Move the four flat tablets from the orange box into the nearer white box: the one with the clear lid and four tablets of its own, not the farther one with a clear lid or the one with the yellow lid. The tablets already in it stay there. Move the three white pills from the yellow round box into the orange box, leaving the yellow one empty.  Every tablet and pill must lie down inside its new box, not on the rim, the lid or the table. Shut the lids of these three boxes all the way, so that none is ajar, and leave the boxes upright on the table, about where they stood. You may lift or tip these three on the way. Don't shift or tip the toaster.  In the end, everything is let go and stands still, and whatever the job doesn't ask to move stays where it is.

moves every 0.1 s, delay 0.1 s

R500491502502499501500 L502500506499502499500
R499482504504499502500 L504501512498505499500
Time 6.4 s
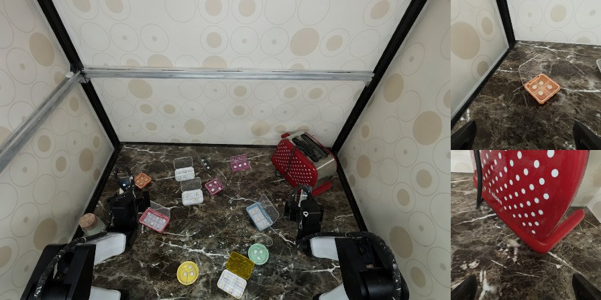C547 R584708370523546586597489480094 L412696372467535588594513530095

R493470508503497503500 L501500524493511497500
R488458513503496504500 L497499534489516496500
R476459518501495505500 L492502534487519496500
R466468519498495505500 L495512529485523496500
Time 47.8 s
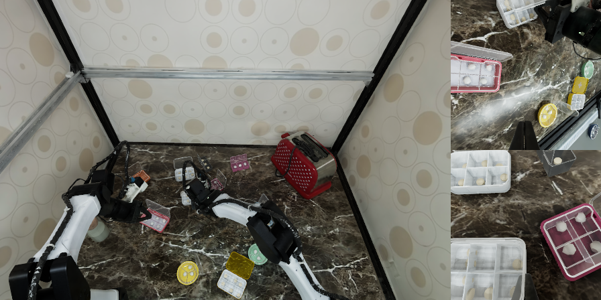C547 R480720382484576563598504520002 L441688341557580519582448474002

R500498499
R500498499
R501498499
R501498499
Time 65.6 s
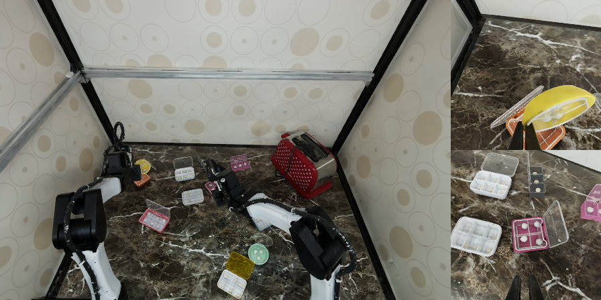C547 R499700378467569564589499547010 L403706406488566574599503513003

L496497501511501514500
L498495501513501514500
L500493500514501513500
L501492499515500513500
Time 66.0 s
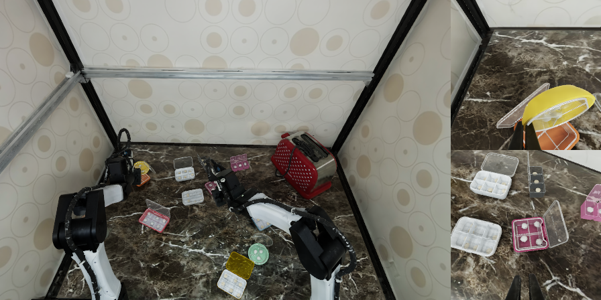C547 R499700378467569564589499547010 L402708406482557580598514512003

L502493499514500511500
L502495499513500510500
L501495500510500507500
L500495500507499505500
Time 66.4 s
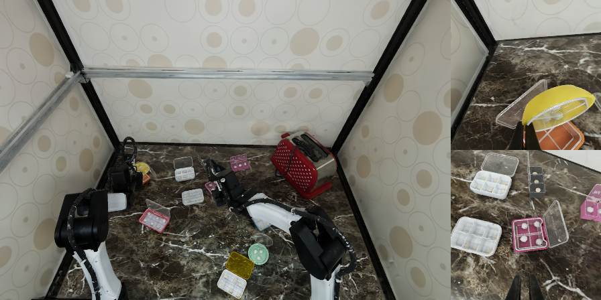C547 R499700378467569564589499547010 L403708405478546586597522513003

L497492499507499504500
L495491496508499504500
L491495490509500504500
L487495487510500505500
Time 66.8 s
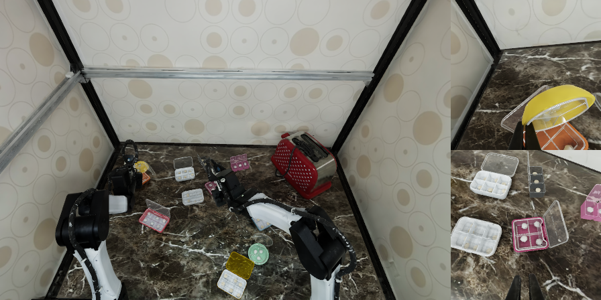C547 R499700378467569564589499547010 L402706405476539589596525515003

L488495490509500504500
L490494491511500505500
L495493492513501506500
L499497490514501507500
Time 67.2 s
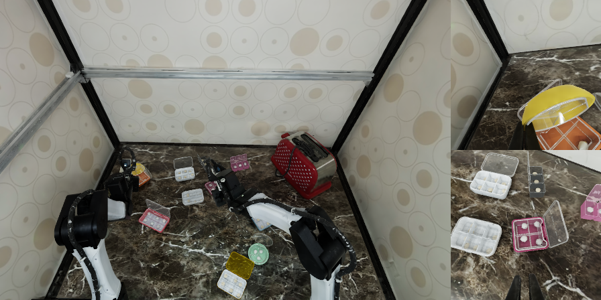C547 R499700378467569564589499547010 L398706402474531592595527518003

L500498490515501506500
L501494493514500505500
L501492495512500504500
L500491496511500504500
